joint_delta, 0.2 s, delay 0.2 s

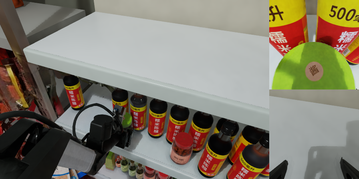R joints -19 67 103 -70 -15 -11, 274 -275 419, 85 -1 -52, 0 -100 1, 92. L joints -11 76 9 40 4 1, 315 158 61, 87 -23 -44, -26 -97 1, 71. Camera -132 39 638, 76 12 -64, 16 -99 0

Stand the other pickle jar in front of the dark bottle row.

L500513481532489500516
